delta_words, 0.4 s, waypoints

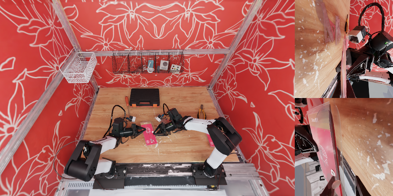R 48 796 340, -85 47 -25, 46 88 10, 34. L -37 775 360, 93 27 26, 26 -96 4, 8. Camera 897, -1 77 64, 100 2 0

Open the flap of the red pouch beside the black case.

R right 1 down 5 near 1 tipleft 1 open 1 L left 3 down 13 near 2 tipnear 3 ccw 1 tipleft 1 close 8
